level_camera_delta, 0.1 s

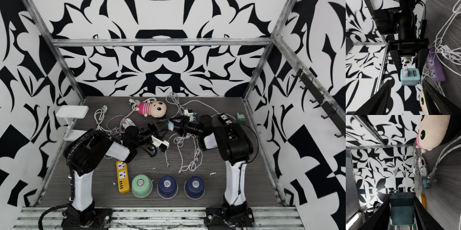R -2 733 539, -95 1 32, 0 100 -3, 41. L -31 722 508, 85 -1 53, 0 100 1, 65. Camera 883, 0 78 63, 100 -1 0

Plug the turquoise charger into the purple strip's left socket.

R500500500500500500484 L510506504499499503499
